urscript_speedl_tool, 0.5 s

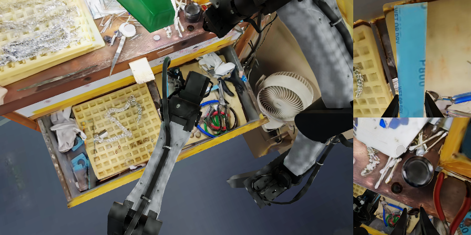R 85 458 387, -34 87 36, 69 -3 72, 16. L -6 681 257, -20 87 45, 98 13 18, 33. Camera 756, 1 95 30, 100 -1 0

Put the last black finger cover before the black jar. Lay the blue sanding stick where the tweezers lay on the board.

speedl(in_tool([0.004, 0.000, 0.020, 0.00, 0.01, 0.00]), a=5) # right
rq_move(248) # right
speedl(in_tool([-0.006, 0.002, 0.020, 0.00, 0.00, 0.01]), a=5) # left
rq_move(200) # left
